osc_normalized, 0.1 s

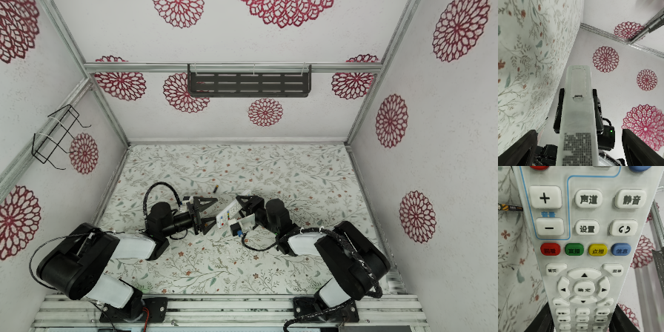R 314 -29 135, 62 75 -25, 32 5 95, 49. L 282 58 146, 44 -89 -12, 33 3 94, 81. Camera -127 -62 887, 64 0 -77, 0 -100 0

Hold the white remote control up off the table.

[0.000, 0.000, -0.008, 0.000, 0.000, 0.000, 0.85, -0.006, -0.048, 0.000, -0.010, -0.001, -0.025, -0.72]
